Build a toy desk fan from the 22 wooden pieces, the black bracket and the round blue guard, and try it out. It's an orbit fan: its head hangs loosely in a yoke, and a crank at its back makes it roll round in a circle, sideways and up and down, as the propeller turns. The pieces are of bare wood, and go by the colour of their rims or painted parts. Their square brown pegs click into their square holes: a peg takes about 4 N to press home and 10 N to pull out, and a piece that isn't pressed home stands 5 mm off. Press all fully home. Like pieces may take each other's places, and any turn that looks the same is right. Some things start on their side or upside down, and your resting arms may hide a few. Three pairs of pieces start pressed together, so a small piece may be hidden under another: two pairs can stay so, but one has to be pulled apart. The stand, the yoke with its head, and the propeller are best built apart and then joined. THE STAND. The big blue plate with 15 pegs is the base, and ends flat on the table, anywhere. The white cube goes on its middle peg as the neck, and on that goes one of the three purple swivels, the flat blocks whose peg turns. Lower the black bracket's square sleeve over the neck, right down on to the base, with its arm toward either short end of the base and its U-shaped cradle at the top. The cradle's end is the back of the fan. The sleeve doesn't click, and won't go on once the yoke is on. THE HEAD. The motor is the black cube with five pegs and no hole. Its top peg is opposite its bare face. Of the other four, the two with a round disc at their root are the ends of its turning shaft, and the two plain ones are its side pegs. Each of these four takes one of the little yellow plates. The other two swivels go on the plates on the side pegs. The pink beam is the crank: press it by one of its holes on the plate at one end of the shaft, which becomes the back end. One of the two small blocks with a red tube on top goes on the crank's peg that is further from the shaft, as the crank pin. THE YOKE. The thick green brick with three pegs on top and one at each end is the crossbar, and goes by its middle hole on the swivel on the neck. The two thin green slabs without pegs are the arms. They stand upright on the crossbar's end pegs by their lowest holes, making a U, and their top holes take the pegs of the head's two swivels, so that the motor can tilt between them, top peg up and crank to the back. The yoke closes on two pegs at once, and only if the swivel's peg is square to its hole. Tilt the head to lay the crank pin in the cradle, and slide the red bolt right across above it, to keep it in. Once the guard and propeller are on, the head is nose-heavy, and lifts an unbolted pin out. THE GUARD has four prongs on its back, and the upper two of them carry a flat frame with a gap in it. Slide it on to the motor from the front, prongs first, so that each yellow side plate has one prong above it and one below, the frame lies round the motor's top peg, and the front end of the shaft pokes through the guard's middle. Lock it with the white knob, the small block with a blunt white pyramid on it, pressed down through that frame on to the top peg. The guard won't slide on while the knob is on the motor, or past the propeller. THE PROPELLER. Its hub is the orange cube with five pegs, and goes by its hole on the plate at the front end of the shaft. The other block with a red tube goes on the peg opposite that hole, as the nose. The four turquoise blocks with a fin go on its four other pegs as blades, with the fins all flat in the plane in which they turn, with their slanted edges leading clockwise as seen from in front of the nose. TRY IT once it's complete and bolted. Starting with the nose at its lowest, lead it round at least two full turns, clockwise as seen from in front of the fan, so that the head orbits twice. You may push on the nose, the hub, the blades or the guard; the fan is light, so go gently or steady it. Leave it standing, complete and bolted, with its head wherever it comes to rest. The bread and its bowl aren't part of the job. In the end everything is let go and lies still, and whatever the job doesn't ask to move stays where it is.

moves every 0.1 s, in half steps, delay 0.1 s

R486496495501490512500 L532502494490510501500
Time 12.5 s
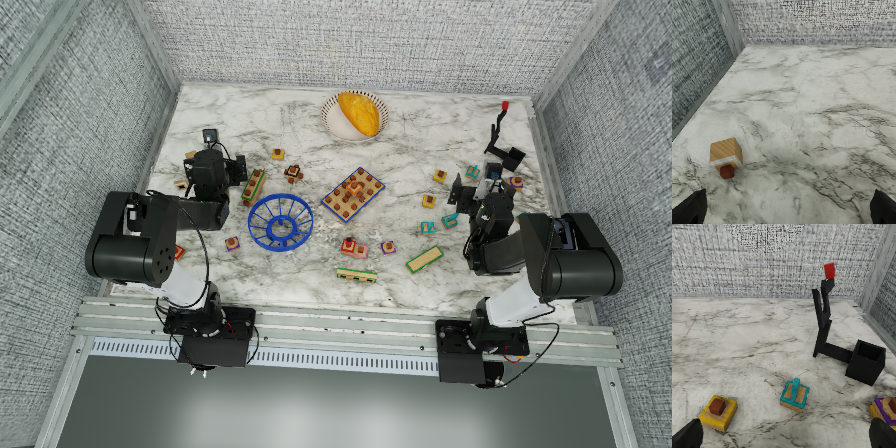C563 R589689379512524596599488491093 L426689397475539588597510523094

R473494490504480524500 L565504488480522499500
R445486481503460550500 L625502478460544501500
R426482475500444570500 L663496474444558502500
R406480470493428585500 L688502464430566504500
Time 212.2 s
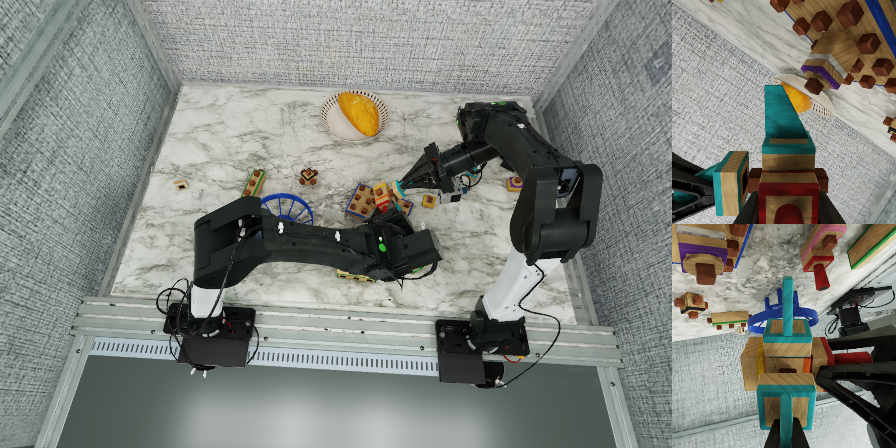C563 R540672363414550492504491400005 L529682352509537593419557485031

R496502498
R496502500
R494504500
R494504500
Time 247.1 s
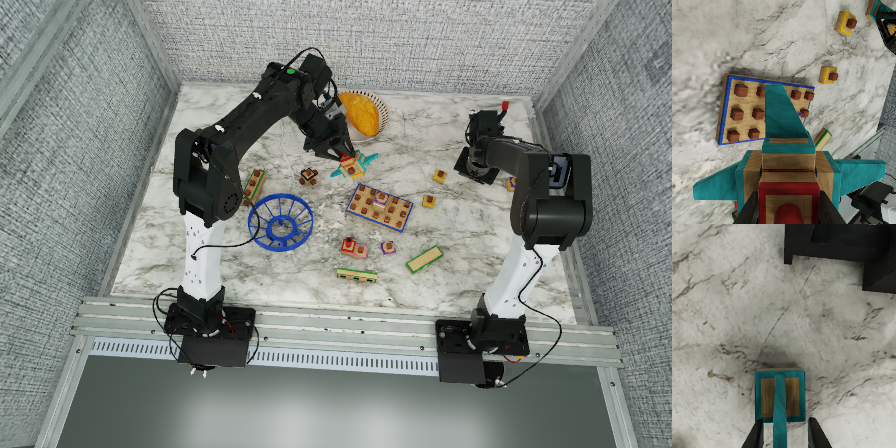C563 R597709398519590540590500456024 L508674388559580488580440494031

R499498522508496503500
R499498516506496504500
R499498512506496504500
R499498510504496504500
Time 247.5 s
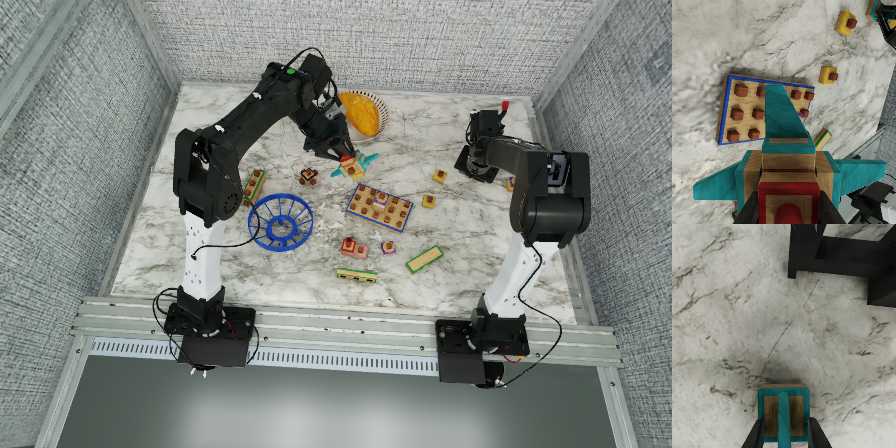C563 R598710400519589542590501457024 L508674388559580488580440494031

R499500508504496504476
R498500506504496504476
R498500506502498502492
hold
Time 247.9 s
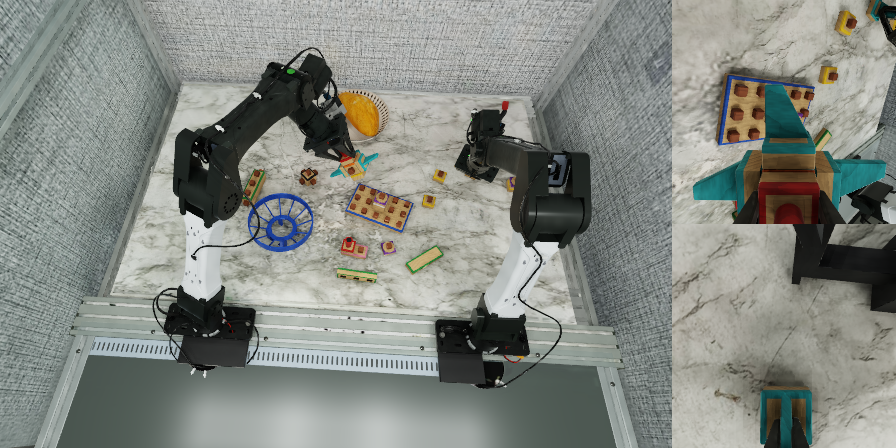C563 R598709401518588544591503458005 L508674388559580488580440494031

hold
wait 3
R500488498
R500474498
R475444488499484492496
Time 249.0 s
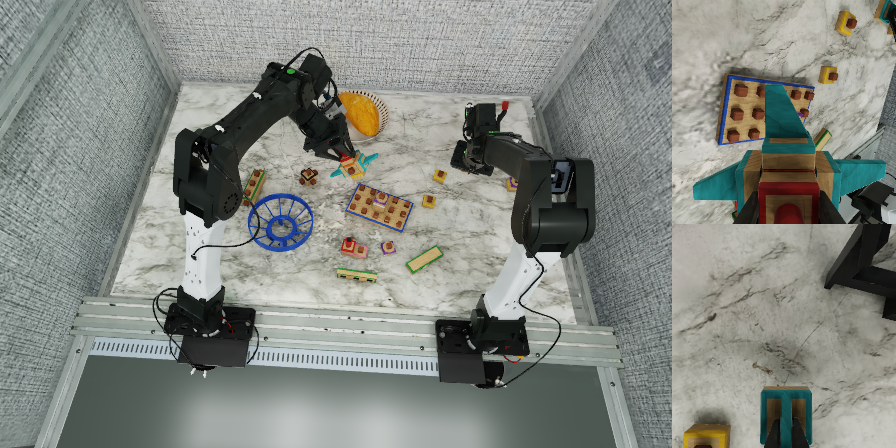C563 R587698399515586549598494481005 L508674388559580488580440494031

R412450435494410438496
R414456441498410434496
R412452443504410434496
R408446448508410433496
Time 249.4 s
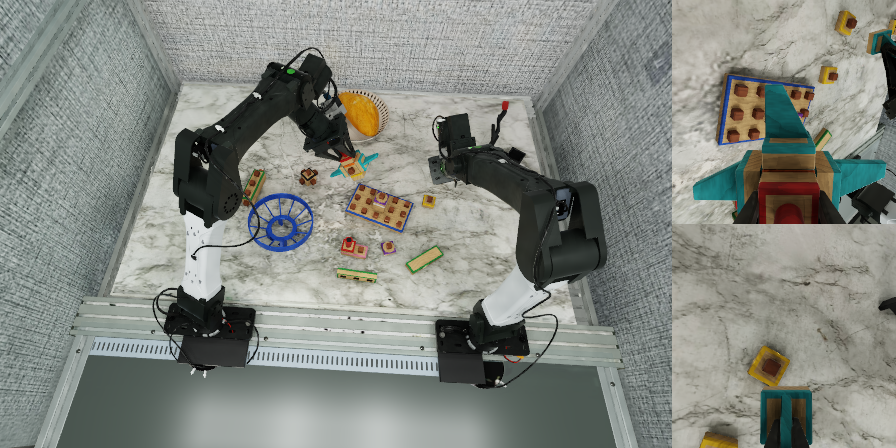C563 R569693389513584553590467530005 L508674388559580488580440494031

R409444450512412433496
R407446450516414431496
R406450448516414429496
R406452448520416429496
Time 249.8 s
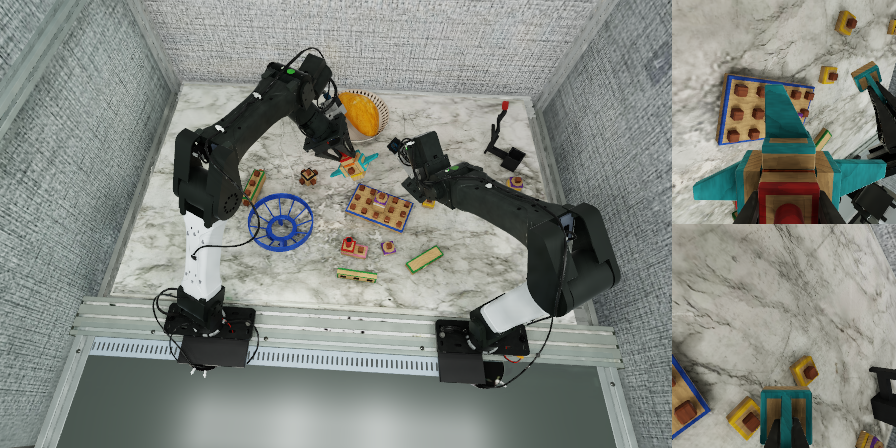C563 R552687381510578562557445561005 L508674388559580488580440494031

R405452450522418428496
R403454450525420428496
R401452450527422428496
R397452452531424428496
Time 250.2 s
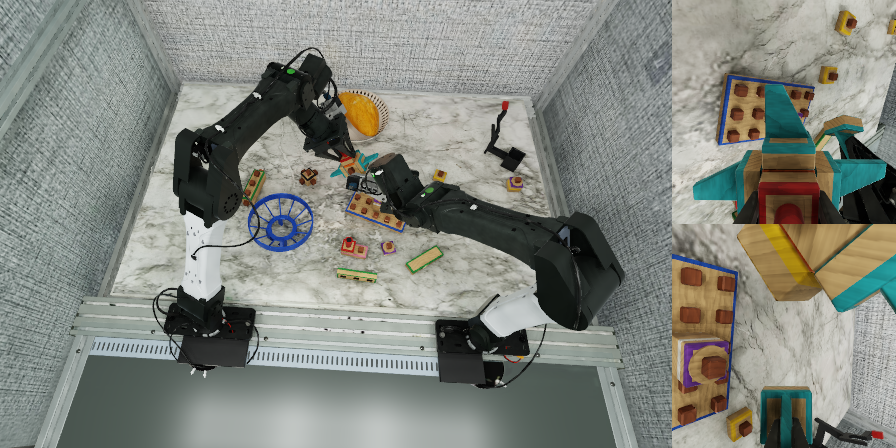C563 R530682371502569572495428569005 L508674388559580488580440494031

R395452455535426428496
R388454471534436438496
R381458488533448446496
R425466517524470466496
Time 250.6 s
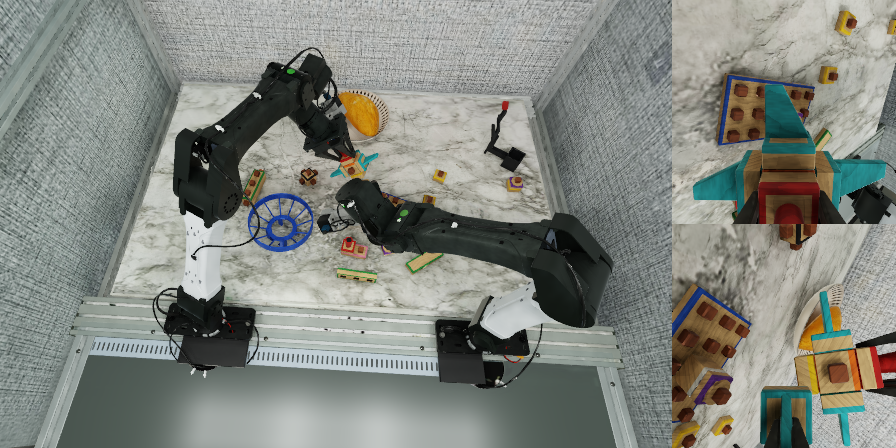C563 R513679363493561579452429551005 L508674388559580488580440494031

R474476534517488483496
R508480530512498493496
R511482521510502497496
R503486508506500500496
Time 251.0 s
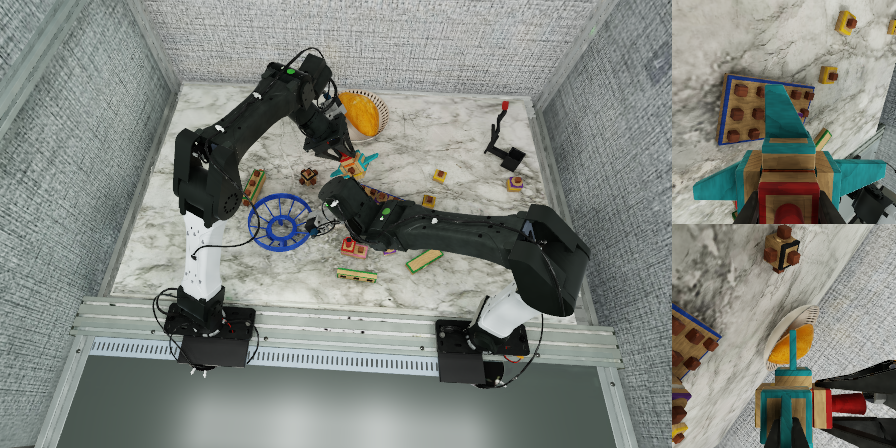C563 R506677367492556582440431541005 L508674388559580488580440494031

R502490502
R502492502
R502492500
R502492500
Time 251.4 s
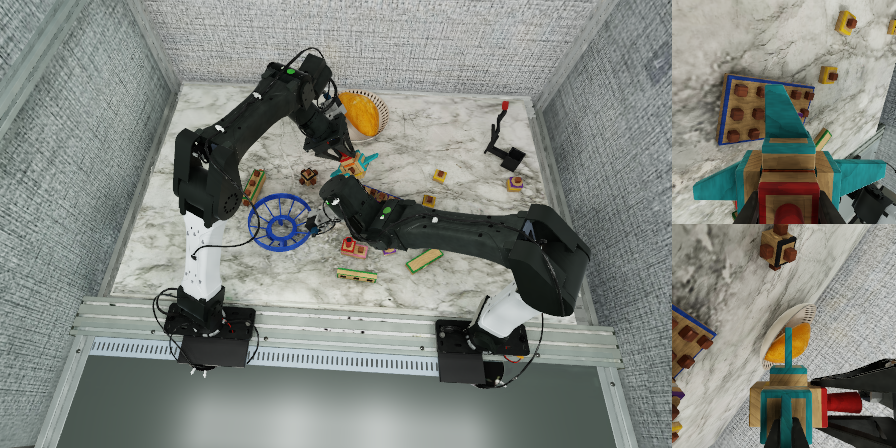C563 R506677367491555583439431540005 L508674388559580488580440494031

R504492500
R504494502
R504494502
R502494500
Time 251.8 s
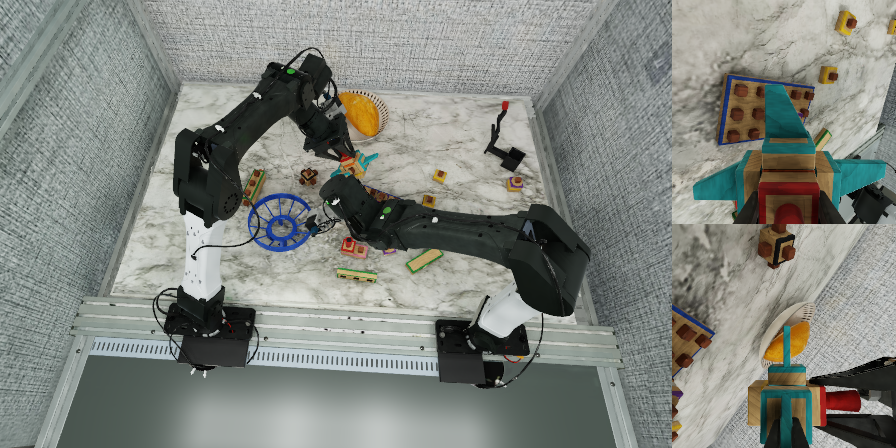C563 R506676367492555583439431540005 L508674388559580488580440494031

R502496500
R502496500
R502496500
hold
R500496498
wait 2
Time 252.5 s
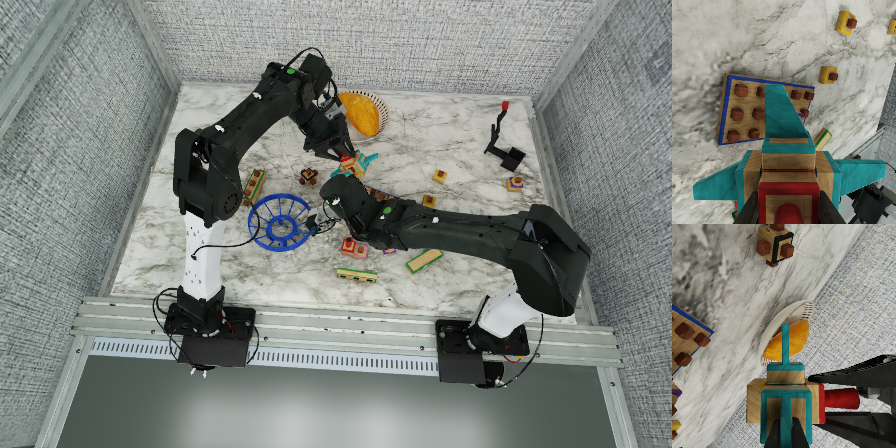C563 R506676367492554583440431539005 L508674388559580488580440494031

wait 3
R504502506500504498496
R509502509498508498496
R509502511498508496496
R505502510498506498496
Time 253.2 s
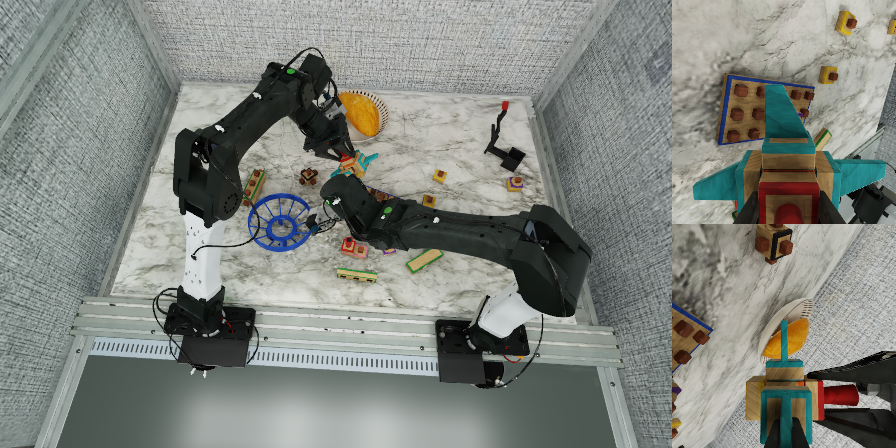C563 R507675367493554584440431540005 L508674388559580488580440494031

R503502512
R501506510
R501506508
R498506506
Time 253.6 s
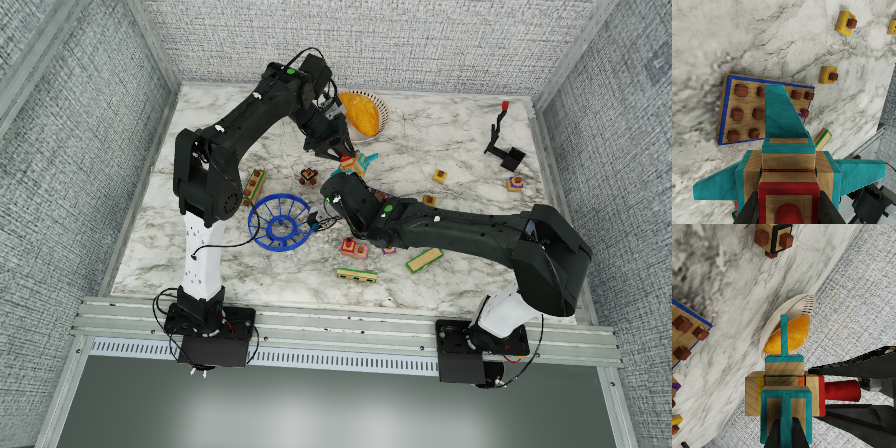C563 R508675368494554584441431541005 L508674388559580488580440494031

R498506506
R496506506
R498508504
R500508500
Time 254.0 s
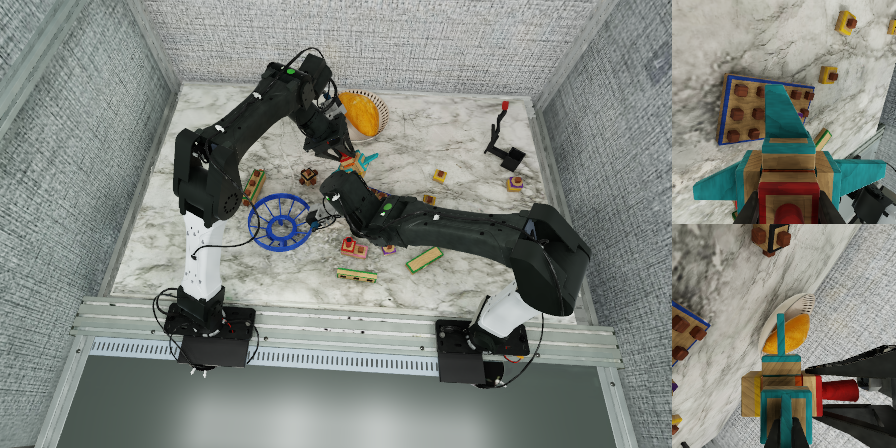C563 R507675369495554584441430541005 L508674388559580488580440494031

R500506498
hold
hold
hold
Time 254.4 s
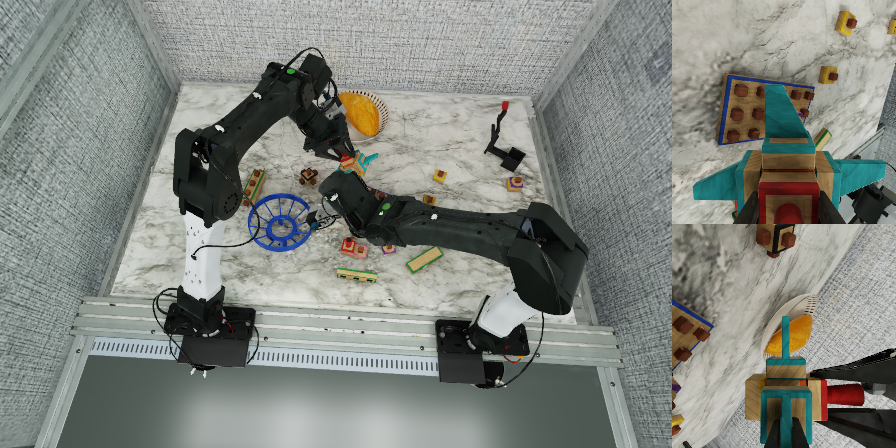C563 R508676369495555583441431542005 L508674388559580488580440494031

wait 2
R498500500
hold
R498500502
hold
R500500504
R500500506
R500500506
R501500508
R500500506
R498498506
R498498506
R498498506
R498498506
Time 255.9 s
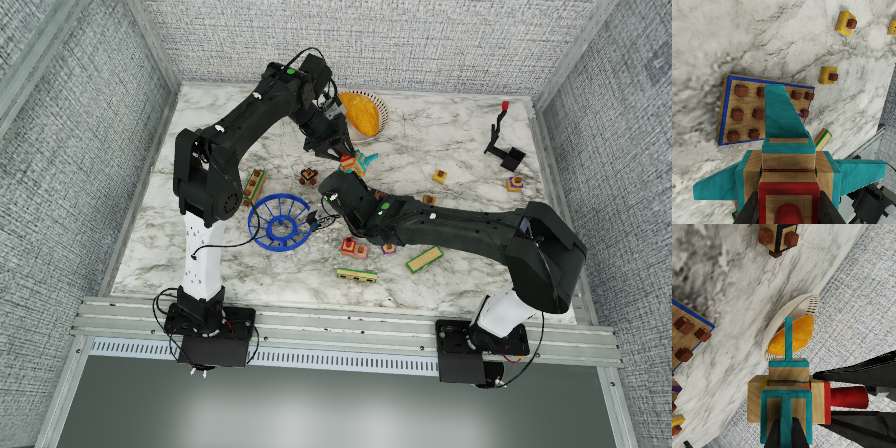C563 R508676369496555583440432542005 L508674388559580488580440494031

R498498504
hold
hold
hold
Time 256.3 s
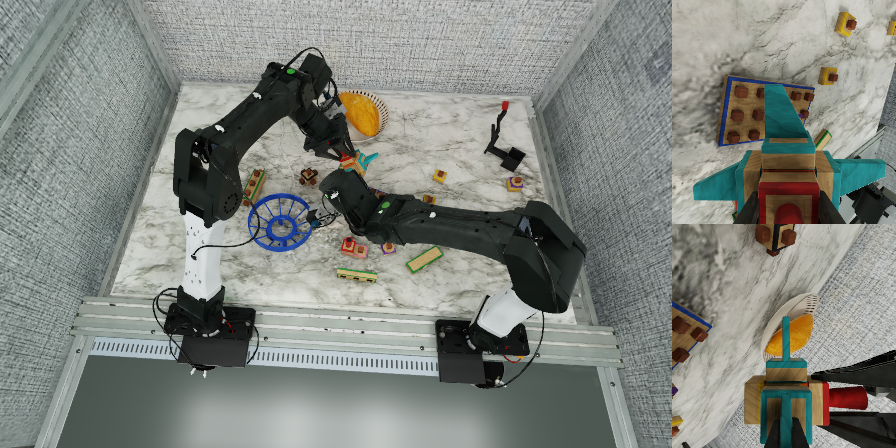C563 R508676370496555583441431542005 L508674388559580488580440494031

hold
R502500500
R502502504498498500496
R505504508
R505504510
R513504513500502498496 L501498480492502501490
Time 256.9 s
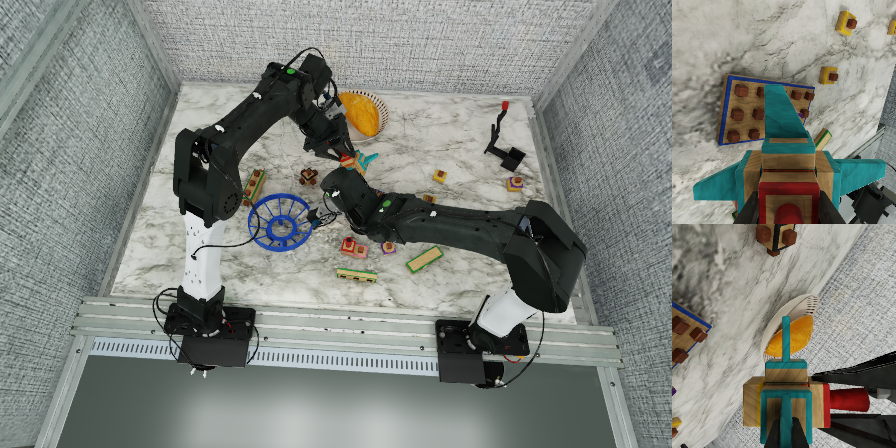C563 R508676371495555583440432542005 L508674388559580488580440494031

R519504517502506498496 L502498464486504501490
R521504517502508498496 L503498460484504501490
R527504518504510496496 L501496450480506501490
R531504520504512496496 L496496444476504504490
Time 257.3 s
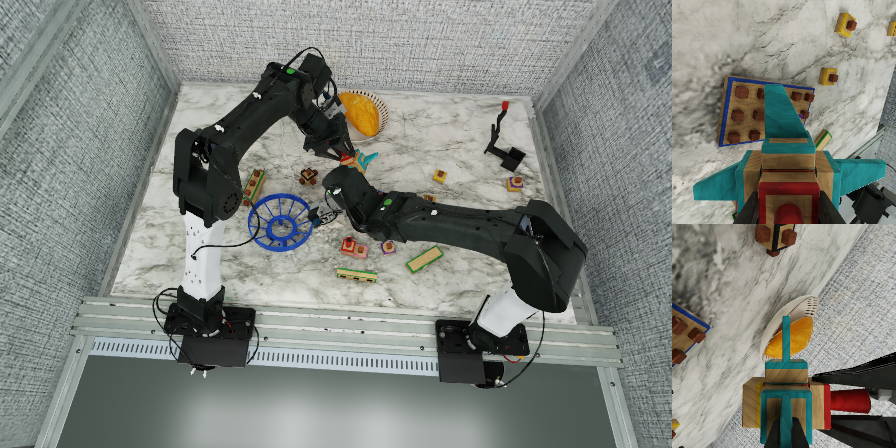C563 R508676371494556583440432542005 L507674389559580488580440494031

R533504522506514494496 L496494436472506504490
R535504522506516494496 L496494432470506504490
R535504522506516494496 L496494434470506504490
R540504524506518494496 L495494428468506504490
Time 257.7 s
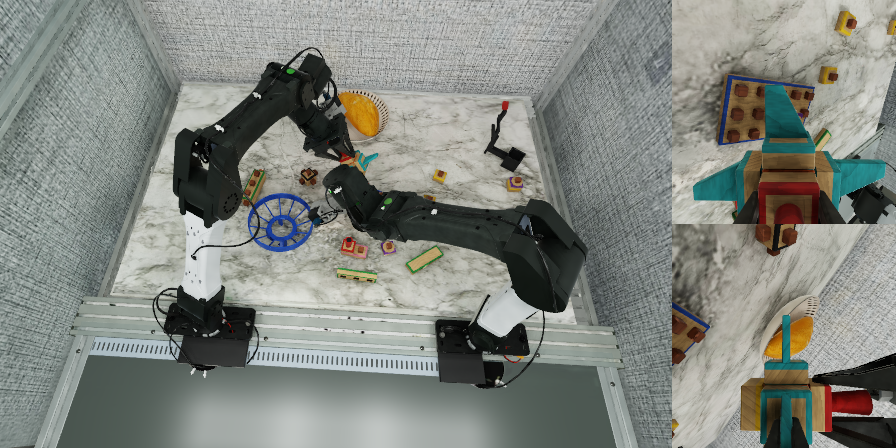C563 R508677372494556583440432542005 L507674388559580488580440494031

R542504525508518494496 L495492422466506504490
R546504525508520494496 L495492416462506504490
R548504527507520492496 L494490412462508504490
R548504527507522492496 L492490412462508504490
R548504527507520492496 L492490412462508504490
R548504527508520494496 L492492412462506504490
R548504527508520494496 L494490412462508504490
R548504527508522494496 L494490412462508504490
R548504527508522494496 L494490412462508504490
R548504527508522494496 L492490412462508504490
R548504527508520494496 L492490412462508504490
R533504518506516496496 L494494434470504504490
R523504513504512496496 L493496450478504503490
R516502507504508498496 L492496462484502503490
R510502503502506500496 L492498472488502503490
R508502503 L492498476490500501490
R504502502502504500496 L495498482492500501490
R502502498502502500496 L497498486496500500490
R500500496500500502496 L497498492498500500490
R496500494 L498498498500500500490
R494500492500498502496 L500498504504500500490
R491500491500496504496 L501498510506500500490
R492500493 L501498510506498500490
R494500494 L499498510
R494500494 L499498510
R494500494 L499498508
R494500494 L499498508
R494500494 L499498508
R494500494 L499498508
R494500494 L501498508
R496498494 L501496510506500500490
R496498496 L501496510506500500490
R496498496 L501494508506500500490
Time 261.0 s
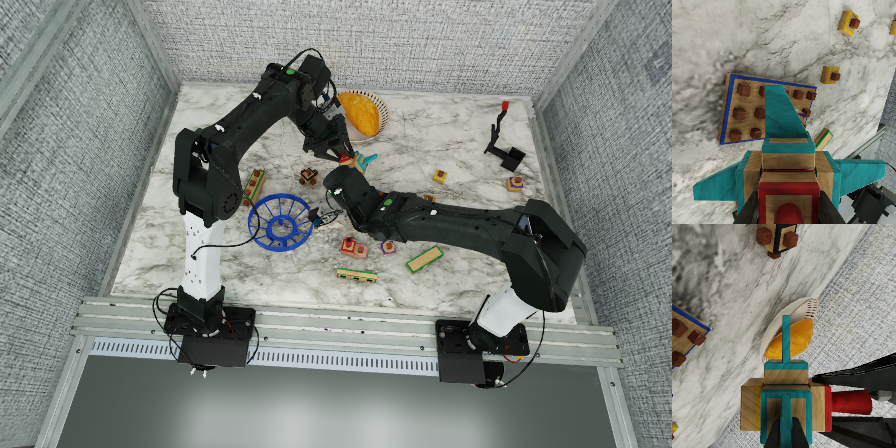C563 R508677372493556583440432541005 L507675388559580487580441495031

R496496496 L501496508506500500490
R496498496 L501494508
R498496496 L503496508
R498498496 L503494508
R498498496 L503494508
R498496496 L503494508
R498496496 L503494508
R498496496 L502494506
R498496496 L502494506
R498498496 L502496506
L502496506
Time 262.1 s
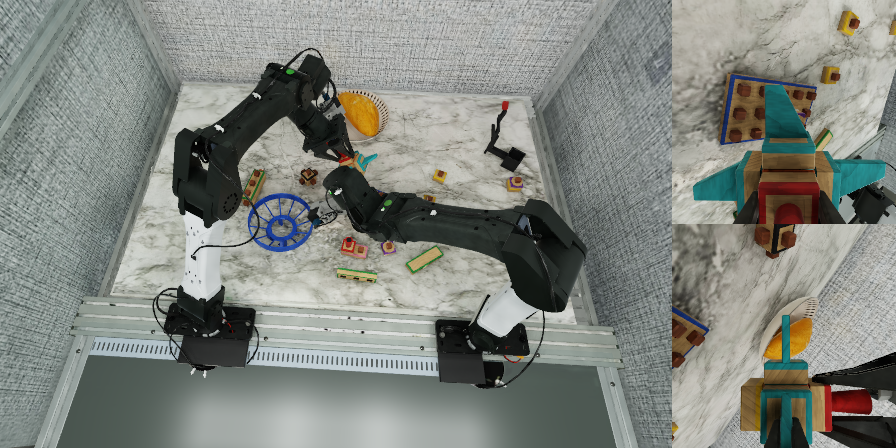C563 R508677372493555583440431541005 L507675388559580488580441495031

L502498506
L502498506
R506500504500502498496 L504498496500502500490
R512500507500504498496 L505498486496502500490
R512500507500504498516 L505498486
R512500507500504498516 L505498486
R512502507500504498513 L505500486494502498490
R519506513500506496500 L502502470486504501490
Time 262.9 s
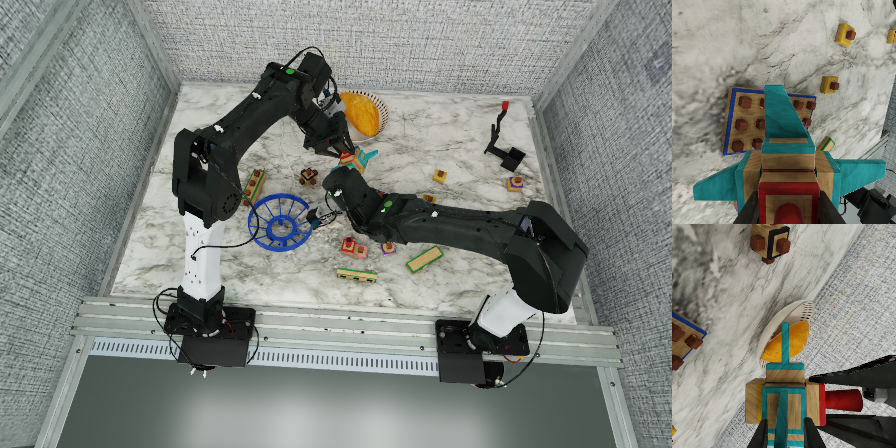C563 R507676370491555583441430540020 L508674391559581494580441491031

R519510515500508494500 L499502460482504501490
R517510513500506494500 L497502460480504501490
R514504495500504494500 L465500460480490507490
R509496477500502494500 L437498462481478513490
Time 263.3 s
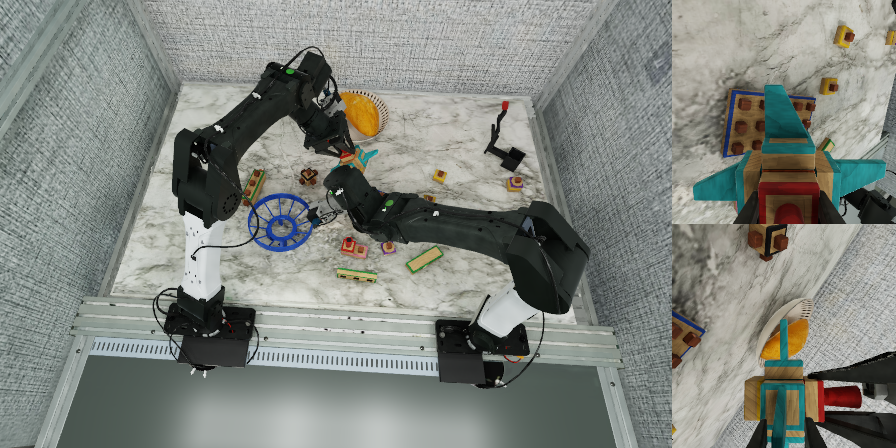C563 R508676371492555583441430541020 L507674390558581492580441493031

R531482452492512503500 L387496453480448527490
R556468432487522511500 L343492458481422541490
R594470440474546530500 L311500458481404551490
R626490458460568541500 L301506463481396555490
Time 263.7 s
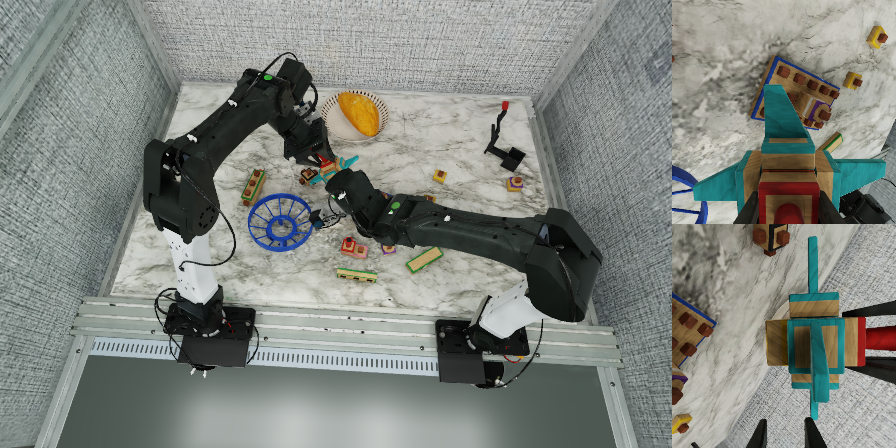C563 R511671365493557582448428546020 L492672383551586498585450515031

R637512473453582549500 L297526459477392556490
R637520479451590555500 L295540455473392556490
R629522474452590559500 L292548449473392556490
R620520470456590561500 L292548443473396556490
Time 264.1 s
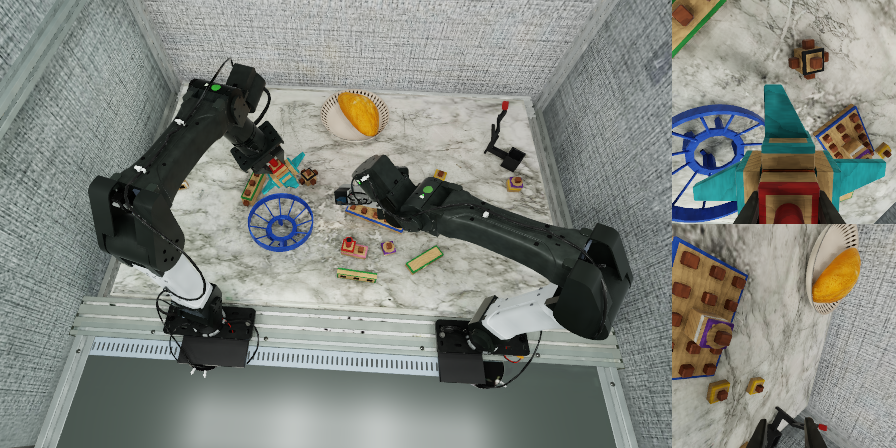C563 R534670364509574567497433574020 L458671377524596515571472565031

R614516473458592563500 L294550439475398554490
R609516473460594563500 L293554435475400554490
R603516475464594562500 L299564433477406552490
R597516476466594562500 L303570432477412550490
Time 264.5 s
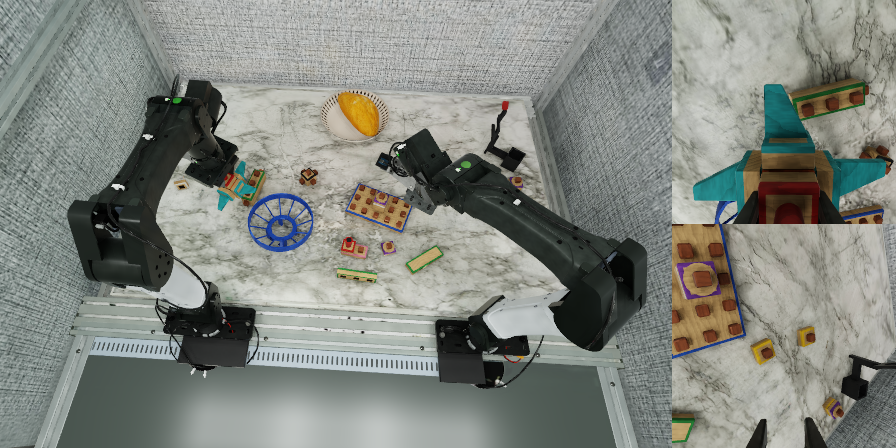C563 R555671364513587548554453570020 L428678369496599511533491594031

R593516476470594562500 L324594439481434541490
R589512480472594562500 L342612448486456533490
R585512483474594562500 L398602464489478523490
R583512487474592560500 L443578484493492516490
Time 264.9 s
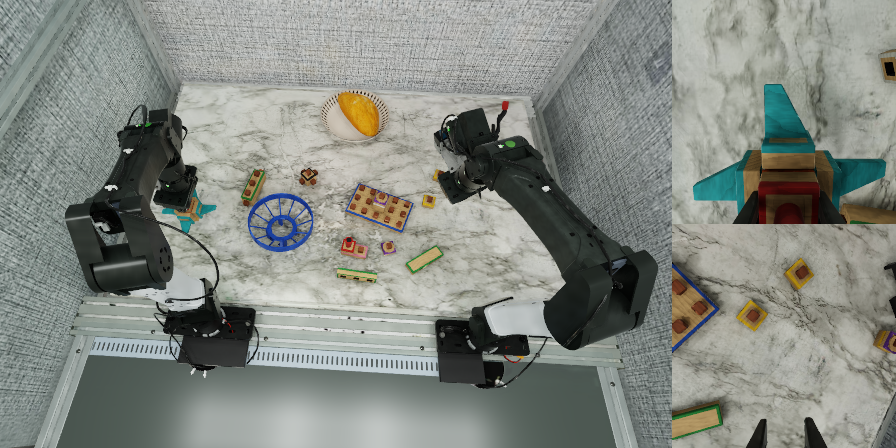C563 R575673364507594533592482534020 L404693360481598500502500600031

R573518489475568548500 L472544500495502512490
R563520490480544535500 L482528497493502510490
R529516490485520523500 L487520487489502509490
R501508492491506515500 L489520479486500507490
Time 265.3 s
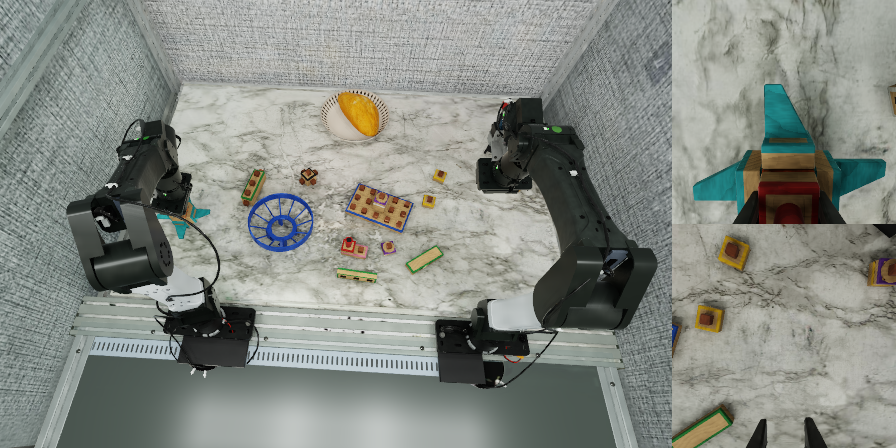C563 R590675364499597525600501500020 L402695363479598505503495600031

R488502495493498508500 L490520473484500507490
R484502495494496506500 L490522471482500507490
R488502495494496506500 L492518474484500505490
R488504495492496505500 L495512480488500503490
